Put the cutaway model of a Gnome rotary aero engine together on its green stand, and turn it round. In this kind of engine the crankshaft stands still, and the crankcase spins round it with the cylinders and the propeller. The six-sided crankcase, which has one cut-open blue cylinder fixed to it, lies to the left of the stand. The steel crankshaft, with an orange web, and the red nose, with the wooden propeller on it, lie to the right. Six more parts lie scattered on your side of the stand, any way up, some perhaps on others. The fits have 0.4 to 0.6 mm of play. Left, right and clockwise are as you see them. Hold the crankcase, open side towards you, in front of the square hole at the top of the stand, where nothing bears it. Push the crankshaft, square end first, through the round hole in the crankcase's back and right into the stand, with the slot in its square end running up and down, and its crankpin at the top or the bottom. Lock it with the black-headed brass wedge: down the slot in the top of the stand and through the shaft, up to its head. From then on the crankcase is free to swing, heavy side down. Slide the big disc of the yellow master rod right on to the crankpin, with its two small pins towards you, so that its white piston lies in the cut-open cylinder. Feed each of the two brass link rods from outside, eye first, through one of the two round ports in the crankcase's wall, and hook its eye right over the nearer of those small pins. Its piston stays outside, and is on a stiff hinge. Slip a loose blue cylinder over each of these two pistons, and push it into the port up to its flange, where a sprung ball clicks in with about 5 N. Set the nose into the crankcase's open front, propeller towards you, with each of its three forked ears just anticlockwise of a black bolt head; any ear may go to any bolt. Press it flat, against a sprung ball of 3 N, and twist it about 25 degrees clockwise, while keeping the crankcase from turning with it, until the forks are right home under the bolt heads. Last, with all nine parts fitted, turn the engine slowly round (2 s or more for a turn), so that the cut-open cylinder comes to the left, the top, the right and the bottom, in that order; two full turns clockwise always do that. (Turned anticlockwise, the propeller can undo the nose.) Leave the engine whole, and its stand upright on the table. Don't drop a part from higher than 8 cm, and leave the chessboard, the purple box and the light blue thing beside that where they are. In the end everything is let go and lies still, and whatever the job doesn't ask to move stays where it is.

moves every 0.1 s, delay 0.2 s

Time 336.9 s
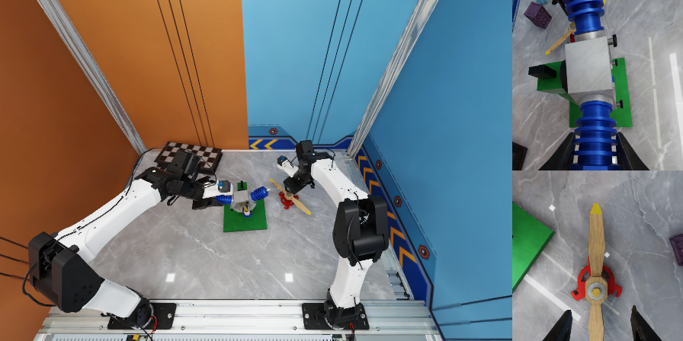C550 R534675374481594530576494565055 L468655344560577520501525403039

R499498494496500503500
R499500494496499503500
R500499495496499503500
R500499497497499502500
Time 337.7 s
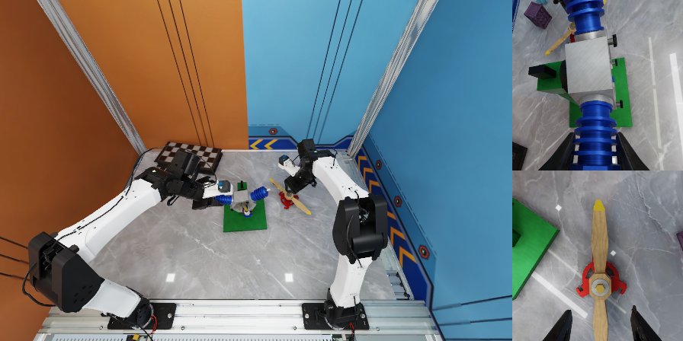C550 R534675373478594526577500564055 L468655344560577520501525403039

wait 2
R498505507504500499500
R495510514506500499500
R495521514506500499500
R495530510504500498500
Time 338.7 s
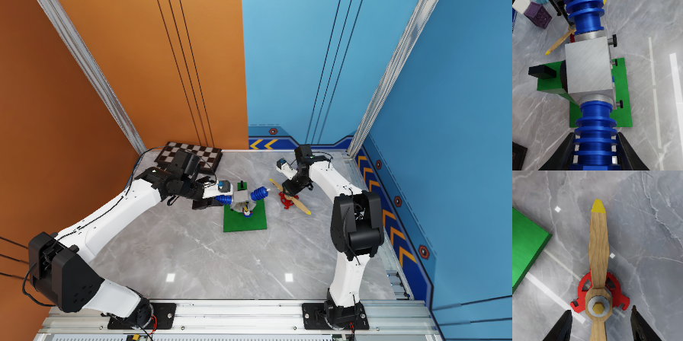C550 R532683375478593528576499565055 L468655344560577520501525403039

R500515498
R500515498499501497500
R499515498499501497500
R499515497499501497500
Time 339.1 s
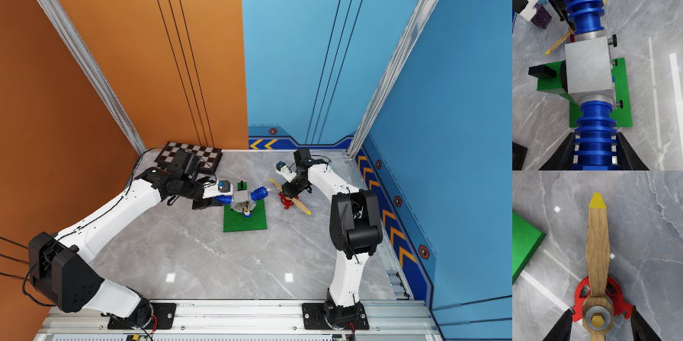C550 R532686375478593528576499565055 L468655344560577520501525403039

R500514497499501498500
R501512497
R501509498
R501508498
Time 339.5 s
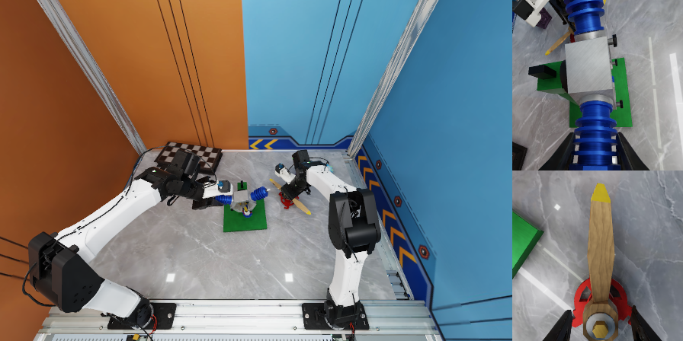C550 R532689375478594527576499565055 L468655344560577520501525403039

R501506498
R501506498
R501506497
R501505498
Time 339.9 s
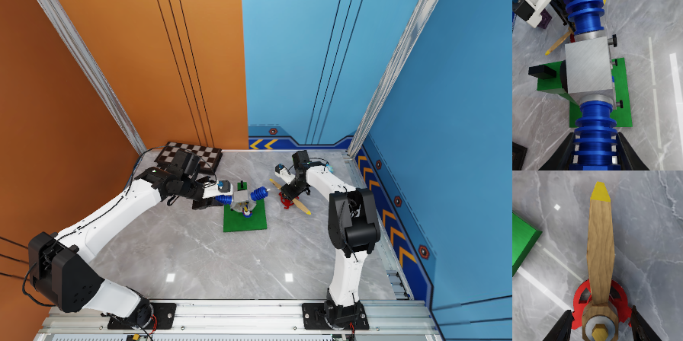C550 R532690375478594527576499565055 L468655344560577520501525403039

R501503499
hold
hold
hold
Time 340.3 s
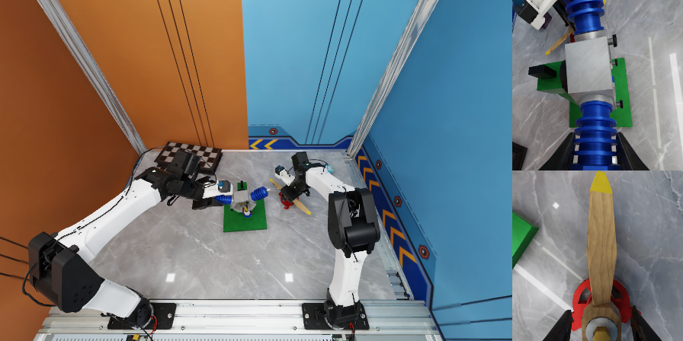C550 R532691374479594526576498565055 L468655344560577520501525403039

hold
hold
R499500500499499500460
R499499500499499500460
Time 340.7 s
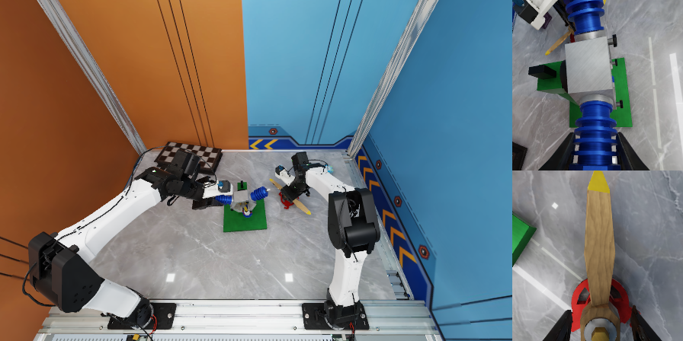C550 R532692374480594527576498564055 L468655344560577520501525403039

R499499500500499500464
R500499500500500500469
R500499500500500500469
R500499500500500500469
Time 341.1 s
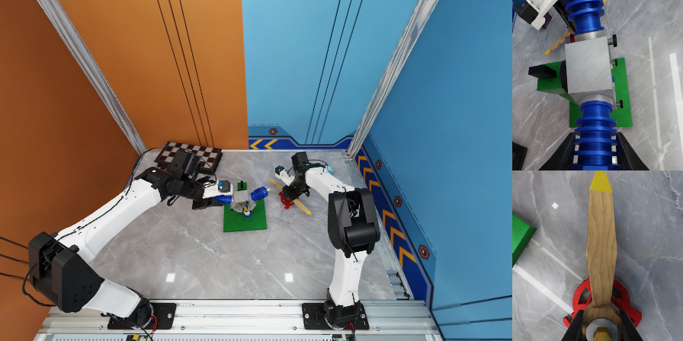C550 R532692374480594527576498564033 L468655344560577520501525403039

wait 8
R500488502501497498490
R501476504503494497490
R503466500510488495490
R505461494516484493490
R508463483518481491490
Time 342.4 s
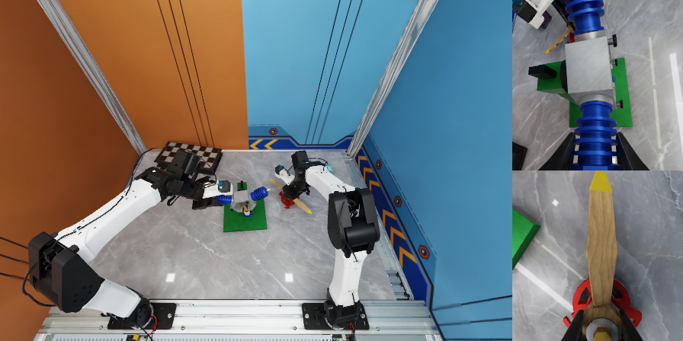C550 R532689374481595525575497566033 L468655344560577520501525403039

R509463480521479490490
R509467482522478490490
R509473483522478489490
R509475484522479488490
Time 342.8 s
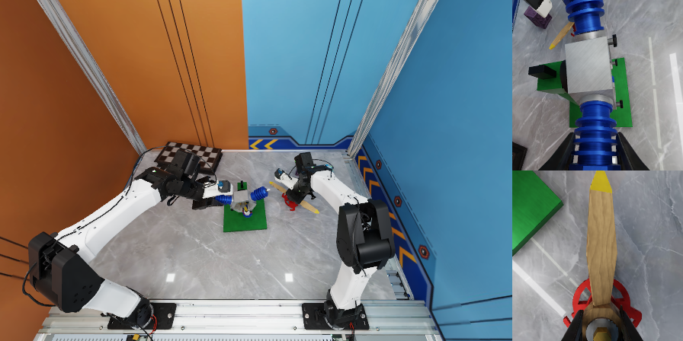C550 R535683366483593532562485577033 L468655344560577520501525403039

R508475484523479488490
R509473486524480487490
R509471487524481487490
R506471492525482486490
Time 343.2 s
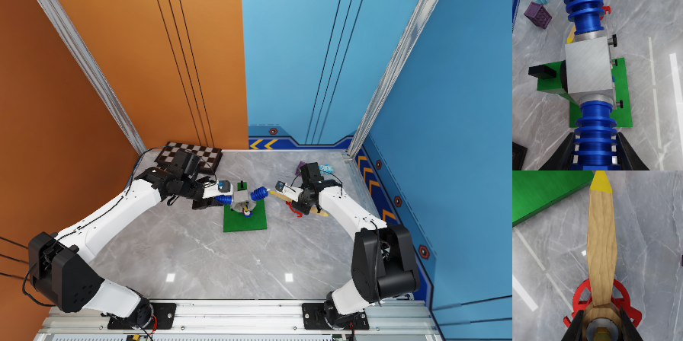C550 R538680356485590540543469585033 L468655344560577520501525403039

R504472495526483486490
R495476499526483486490
R489478502526484486490
R481479505527484487490
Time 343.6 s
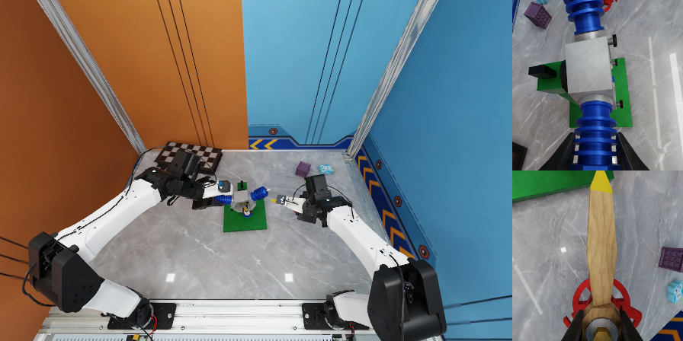C550 R539675348488584553522451584033 L468655344560577520501525403039

R478479507528485488490
R478479506528486488490
R478479506528487488490
R480476502528488488490
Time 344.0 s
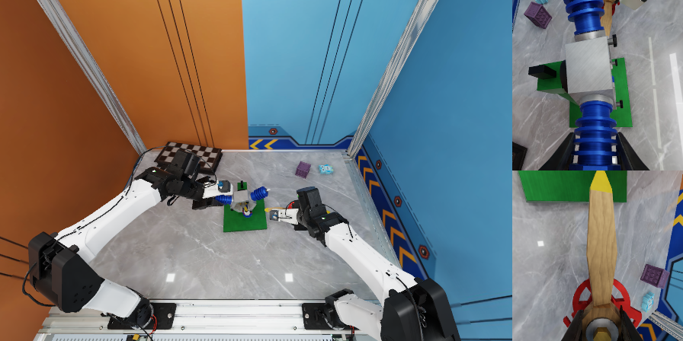C550 R533676344486577563499436577033 L468655344560577520501525403039

R482474498528489488490
R483469493529490489490
R484466490530491490490
R482466486530492492490
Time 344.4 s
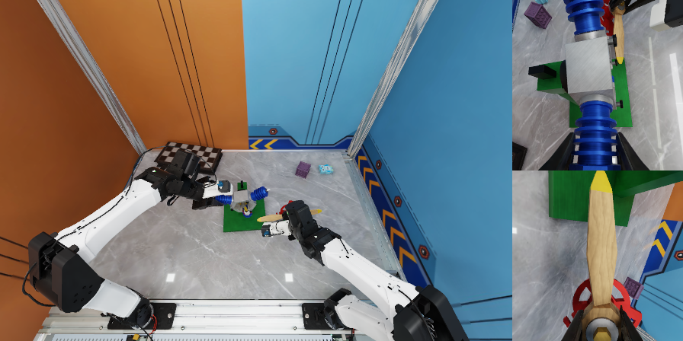C550 R525676339484567572476426563033 L468655344560577520501525403039

R481468483529492494490
R479469480528492496490
R479469479527492498490
R485470488523496501490
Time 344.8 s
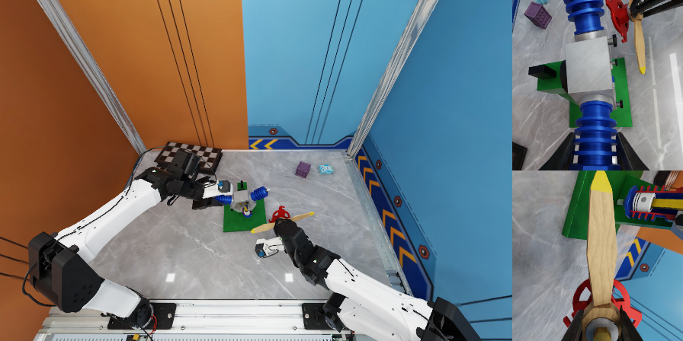C550 R518674331479556580460420545033 L468655344560577520501525403039

R481468494523498502490
R475466497524499503490
R474469497522498503490
R471468502522499504490
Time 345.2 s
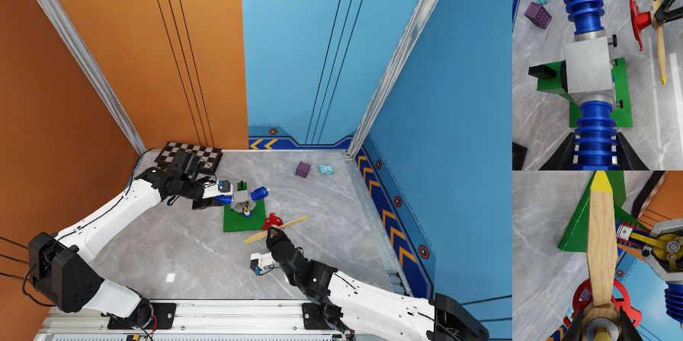C550 R509671322470542586448418522033 L468655344560577520501525403039

R471464507521501506490
R468464507520501507490
R470459507519501509490
R479456508516502512490
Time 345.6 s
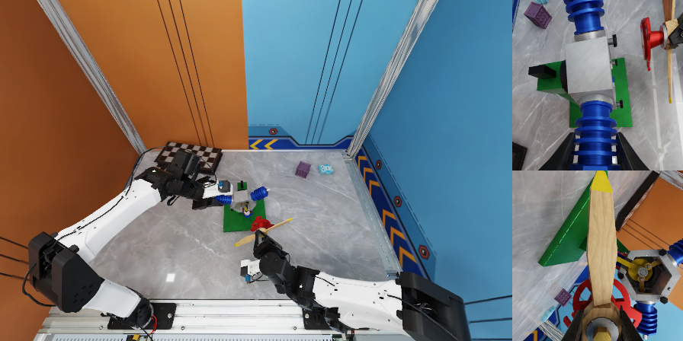C550 R499672320466533588440420506033 L468655344560577520501525403039

R484459511514503512490
R487465512511503511490
R487472513509503509490
R488474512508503508490
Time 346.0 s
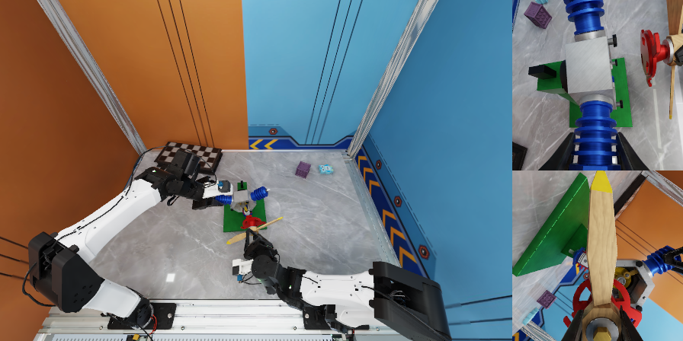C550 R492668321464524590439421497033 L468655344560577520501525403039

R491474511508503509490
R492474510508503509490
R493475511508503509490
R492475511507503509490
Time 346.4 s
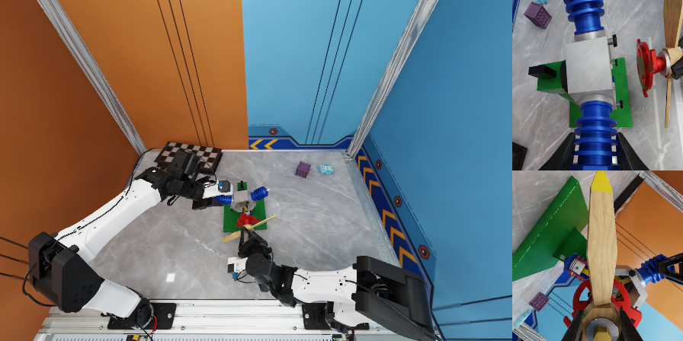C550 R488668323463523590438422494033 L468655344560577520501525403039

R494474511507504509490
R497474509506504509490
R500475508506504510490
R502476507506504509490
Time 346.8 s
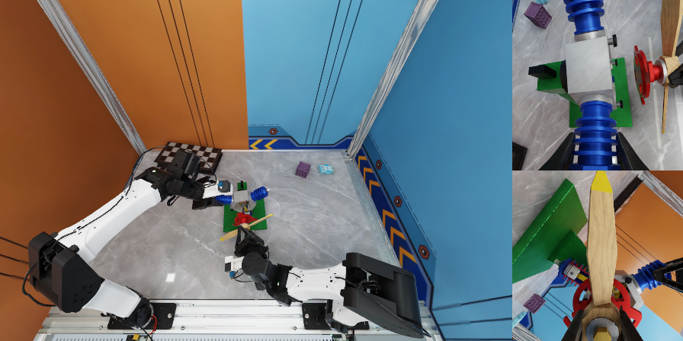C550 R485668324463522590437423493033 L468655344560577520501525403039

R503477507505504509490
R503478507505504509490
R502479506505503509490
R501481504504502508490
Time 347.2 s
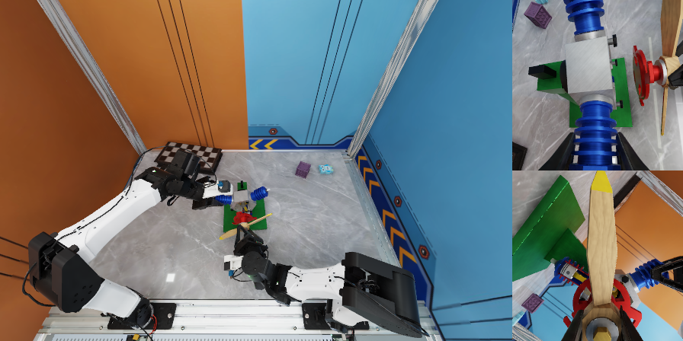C550 R485667324464520591437422492033 L468655344560577520501525403039

R499485502503501506490
R500490501502500504490
R500493500501500503490
R500497500
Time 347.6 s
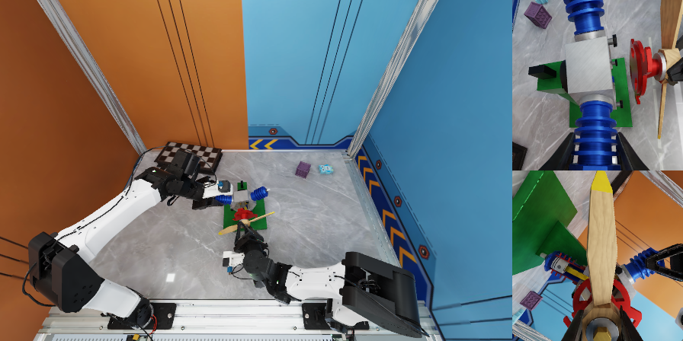C550 R485664326465515592441419491033 L468655344560577520501525403039

hold
R500502499
R500503499
R500503499
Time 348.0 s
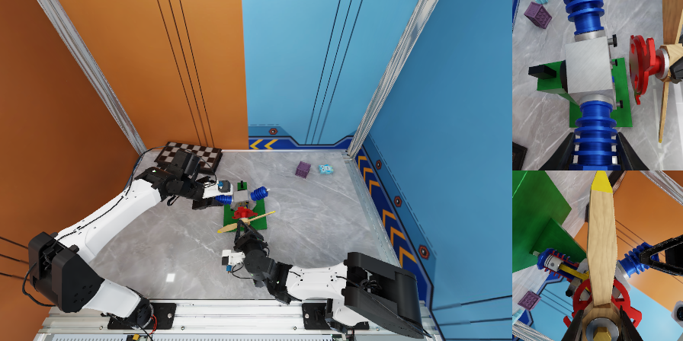C550 R485662326465513593443418490033 L468655344560577520501525403039

R500502499
R500502499
R500503499
R500502499
R500502500
R500502500
R500502500
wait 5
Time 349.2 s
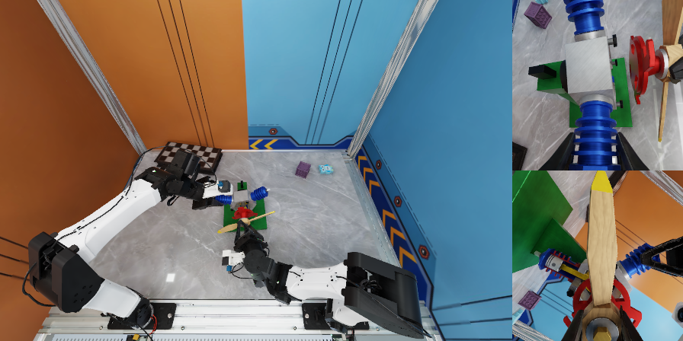C550 R485662326465514593443419490033 L468655344560577520501525403039

R499501503
R499501506499498500490
R498502509
R498501508
R496501506
R495500505
R495500506
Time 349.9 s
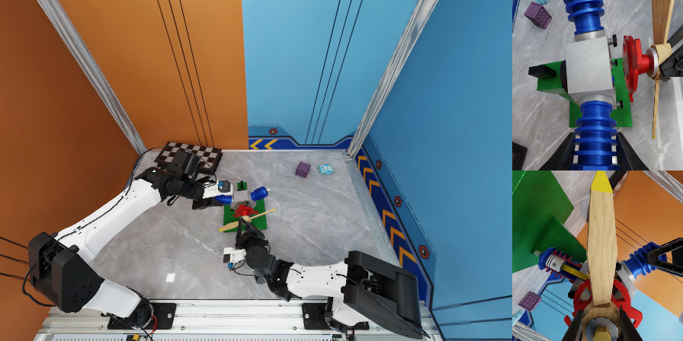C550 R486662328465515592443418491033 L468655344560577520501525403039

R496500507
R496501506
R496502504
R496502502
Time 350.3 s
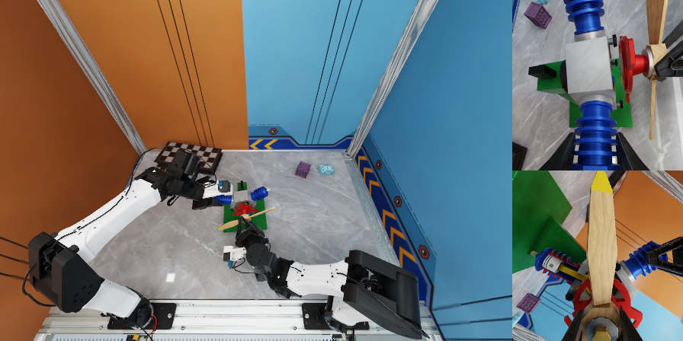C550 R486662329464514592444418491033 L468655344560577520501525403039

R496502502
R496502502
R497501502
R498499501
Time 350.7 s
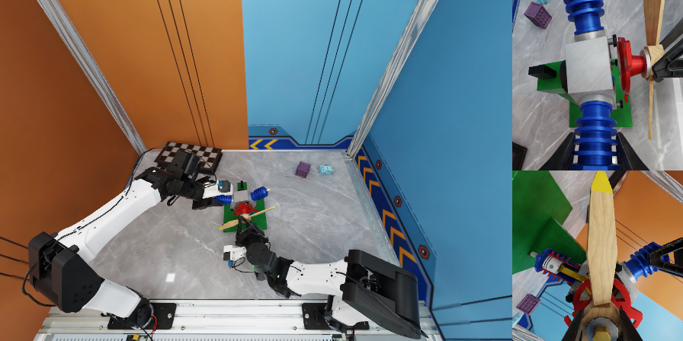C550 R485663330464515592443418491033 L468655344560577520501525403039

R499497501
R499498501
hold
hold
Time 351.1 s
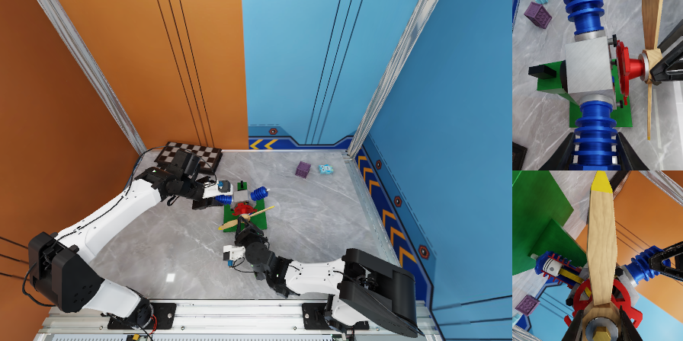C550 R485663330463515592443419491033 L468655344560577520501525403039

hold
hold
hold
hold
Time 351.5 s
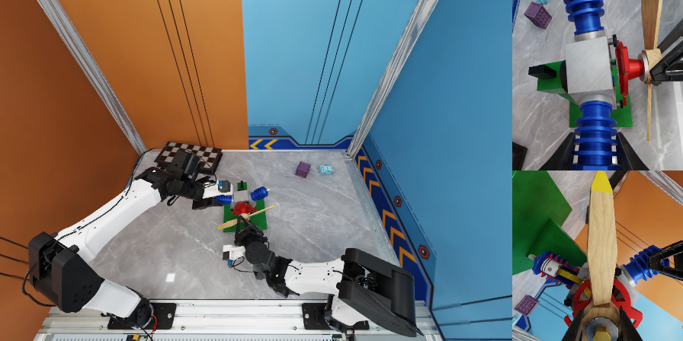C550 R485663330463515592443418490033 L468655344560577520501525403039

R500500502
R500501505500502500490
R499501506
R499500505
R501499503
R501499501
R501499501
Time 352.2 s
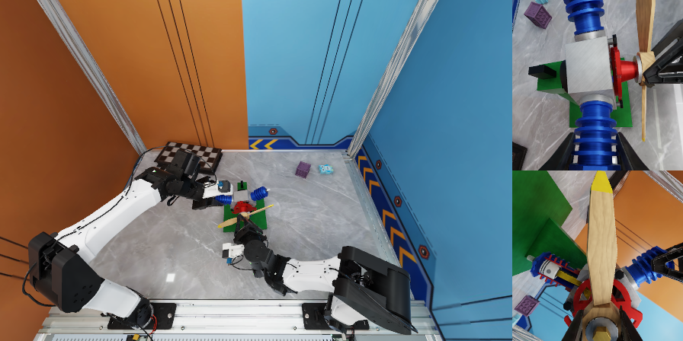C550 R484663332464515592443418491033 L468655344560577520501525403039

hold
R501499501
R501499501
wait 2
R501499502
R501499502
R501499503
R500499504
R500499504500502500490 L502499499
R500499505 L501499499
R499500504499501499490
R498502504499500499490 L502499499
R501501505499500498490 L502499499
R503500506499500497490 L502499499
R504499506499501496490 L502499499
R506498507499502494490 L502499499
R504494508500503497490 L502499499
R503490509501503500490 L502499499
R503489509501503504490 L502499499
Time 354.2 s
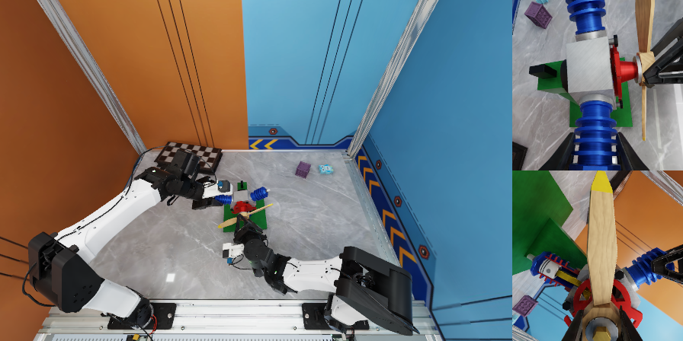C550 R484663332464516592441420491032 L467655344560577521501525403039

R504489509501503508490 L502499499
R504489509500503511490 L502499499
R504489509500503514490 L502499499
R506494510500503512490 L502499499
R508498510500503510490 L502499499
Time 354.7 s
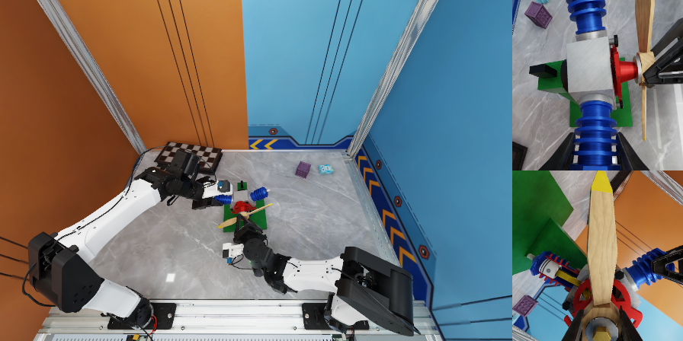C550 R484663332464516592442419491032 L467655344560577521501525403039

R507497509501503505490 L502499499
R507497508501504501490 L502499499
R505492509502504502490 L502499499
R503487509502504504490 L502499499
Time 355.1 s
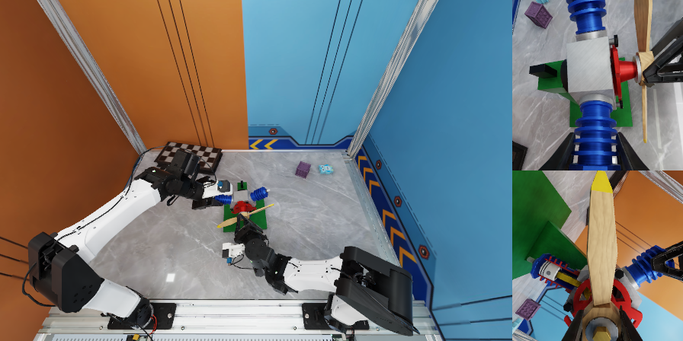C550 R484663332463516592445417492032 L467655344560577521501525403039

R505487510502504507490 L502499499
R506487511502505511490 L502499499
R507487512502505514490 L502499499
R507486512501505518490 L502499499
R507487511501504520490 L502499498
R507486511501504522490 L502499498
R508486511502504522490 L502499498
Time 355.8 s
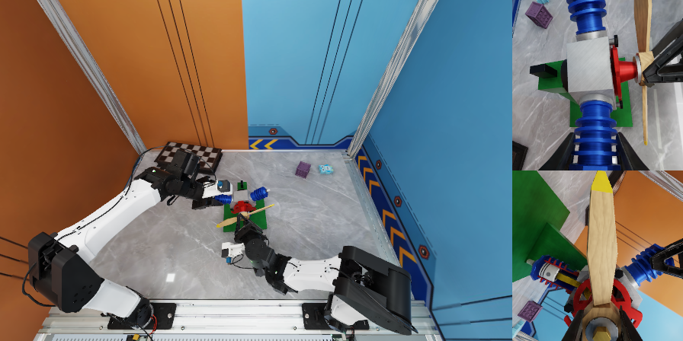C550 R484663332462515591448415493032 L467655344560577521501525403039

R508486511502504523490 L502500498
R508486511501504523490 L502500498
R508487511501504524490 L502500498
R508490508500503521490 L502500498
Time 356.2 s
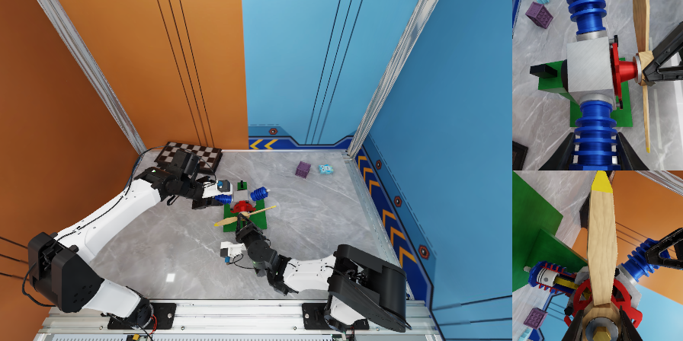C550 R484662333461510591459409493032 L467654344561577521501526403039

R508490508500503521490 L502500497
R508490508500502522490 L502500497
R509490508500503522490 L501500497
R509490508500502522490 L501500497
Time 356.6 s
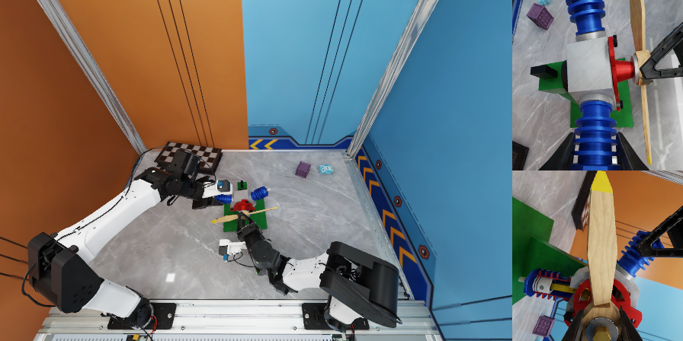C550 R484662333460506591472404494032 L468654344561576521501526403039

R509491508500503521490 L501500497
R509495508500503518490 L501500497
R509499508499503515490 L502500497
R508501508499503509490 L502500497
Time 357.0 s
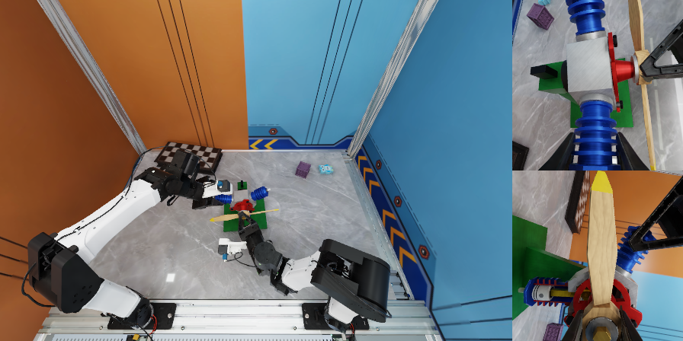C550 R484661333459501591486401495032 L468654344561576521501526403039

R508503508498503505490 L501500497
R506503505498501502490 L501500497
R503504503498500500490 L501500497
R502504502498500499490 L501500497
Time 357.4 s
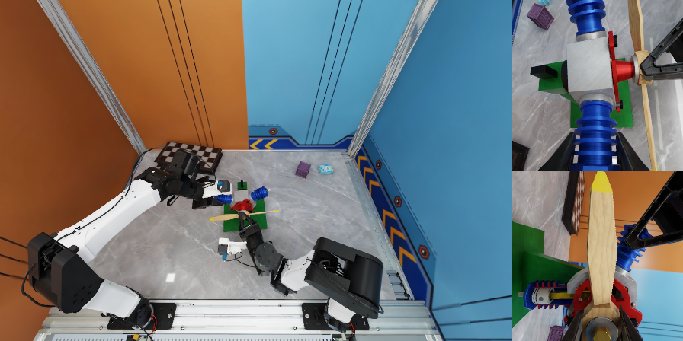C550 R484661333459499591490401494032 L468654344561576521501526404039

R501502501499499498490 L501500497
R500500499499499497490 L502500497
R500500499499499497490 L502500497
L501500497
L501500497
L501500497
L501499498
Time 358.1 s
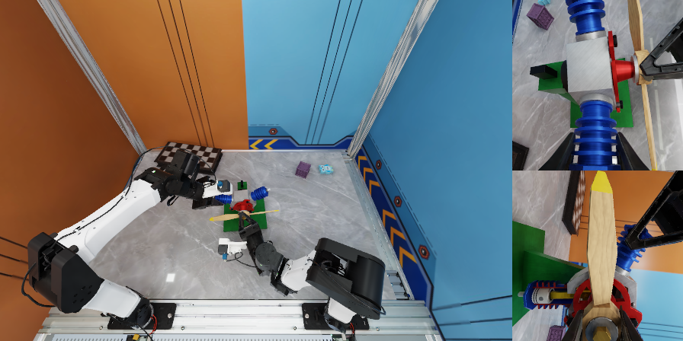C550 R484661333458499591489401494033 L468654344561576521501526403039

L501499497
L501499497
L501499498
L501499498
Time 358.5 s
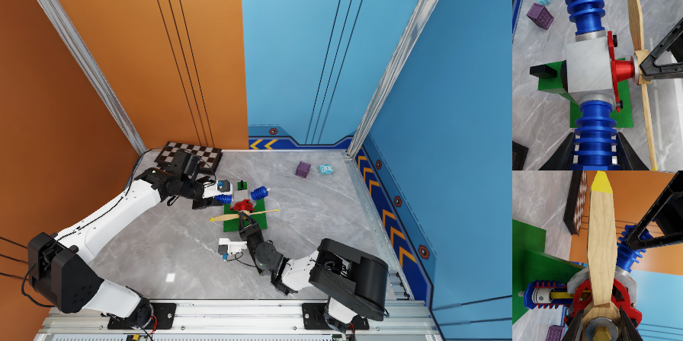C550 R484661333458500591487401495033 L468655344561576521501526403039

L501499498
R500501500500499500518 L501499498500501500530
R500501500500499500518 L501499498500501500530
R500501499500499500516 L501499498500501500527
R499502498 L495501499
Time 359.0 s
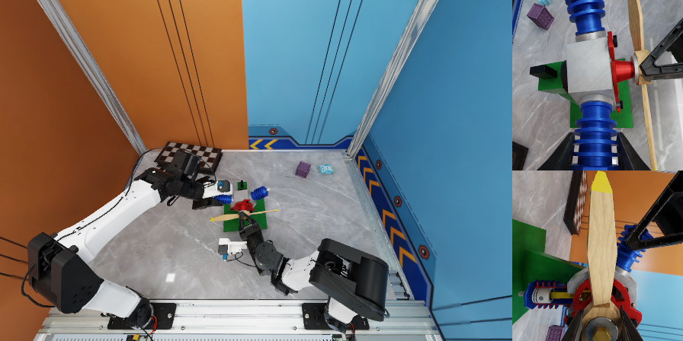C550 R484661333458500591487401495041 L468654344562576521501526404054

R498502497 L493502500499498502500
R499502498 L492502500499498502500
R502501500500502501500 L493502500499498502500
R506500501500504501500 L494502500
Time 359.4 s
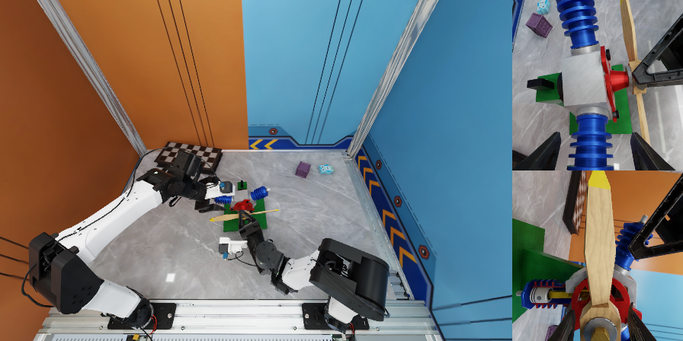C550 R484661334458500591488401494049 L470654343563575520499527404067

R509504492498505502500 L496502499
R510509482495506504500 L497501499
R506513469492503508500 L495502497499500502500
R502515462489502512500 L493501495498500502500
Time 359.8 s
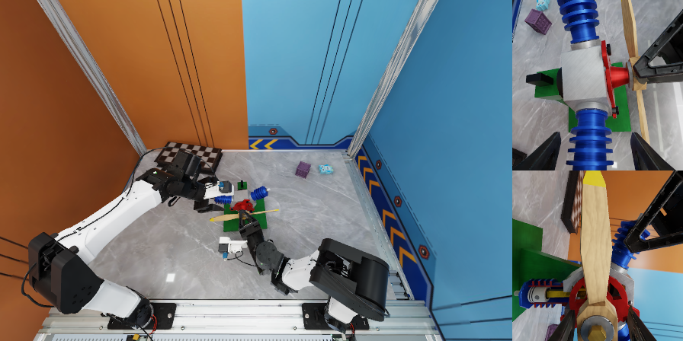C550 R485660333459499591489401494049 L469654343562576520500526403067

R503515472490502510500 L494501496
R503516480488504513500 L490495491498502502500
R504517486486506515500 L486489485497504502500
R501518485485505516500 L480477485498505502500
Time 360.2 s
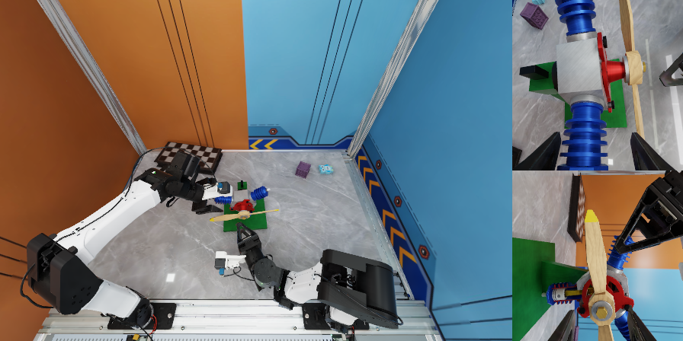C550 R483661322456501590500400501049 L467655342561577518500523403067

R499517484485504517500 L476466485499505500500
R501513489488505514500 L481467486499505499500
R497511490488504515500 L480467486499505498500
R493510490488502516500 L478468488499506497500
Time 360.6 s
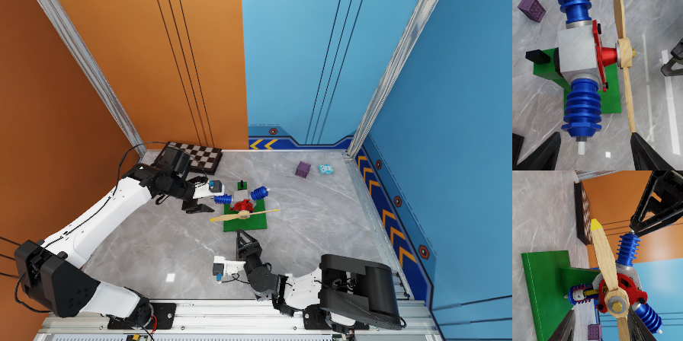C550 R482665317457506590515402513049 L460650340559579517499521402068

R493510490489501514500 L481472490499505497500
R495512497489502513500 L481471497501503497500
R496514504489503512500 L482470503503502497500
R496515508489504512500 L481468508505500496500
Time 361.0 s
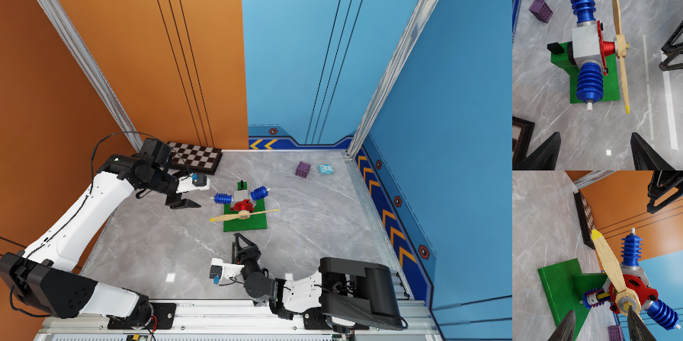C550 R479665314455508589530407523049 L452641339559579517500522402068

R494518514487504513500 L489479507503501496500
R494521518485504514500 L499493502499503497500
R496519514488503511500 L506501499497504498500
R495519512488502510500 L507501500498504498500
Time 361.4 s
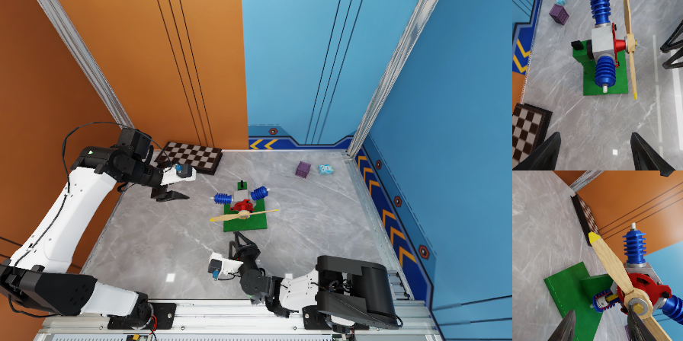C550 R478666316457510590544415530049 L444632341559577524503528404068

R495520511488502510500 L507499502499503497500
R494519512488503510500 L507499502499503497500
R496517509491502506500 L506499502500503498500
R497516507493502504500 L505499501
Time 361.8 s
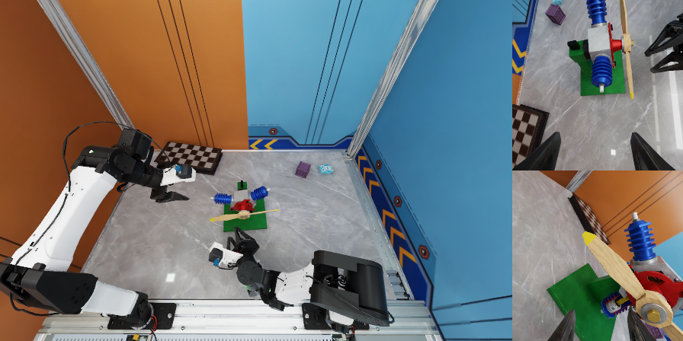C550 R476668321458513590555425537049 L445632340560577522502526403068

R499515507494502502500 L503499500
R498514509494503502500
R499514509494503502500
R499514510494503502500
